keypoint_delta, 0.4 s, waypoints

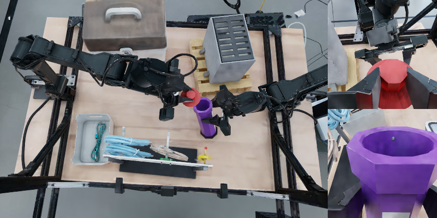R 143 792 204, -86 51 -5, 13 31 94, 54. L 75 657 226, 87 49 -7, -10 2 -100, 26. Camera 942, 0 96 27, 100 0 0

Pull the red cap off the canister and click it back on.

R475497479569555467564548381 L421466517499504526494505474
